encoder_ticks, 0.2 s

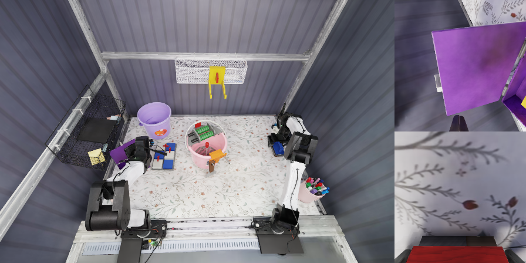R joints -18 147 129 -73 1 -20, 459 -463 13, -3 0 -100, 2 -100 0, 82. L joints -1 78 38 3 -45 67, 344 422 152, 55 71 -44, -37 -27 -89, 0. Camera -141 71 878, 64 -2 -76, -2 -100 1
1846,3720,3510,1214,2063,1816,82,2041,2940,2475,2077,1532,2815,0

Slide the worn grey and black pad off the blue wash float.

1846,3706,3510,1217,2056,1818,82,2041,2940,2475,2077,1532,2815,0
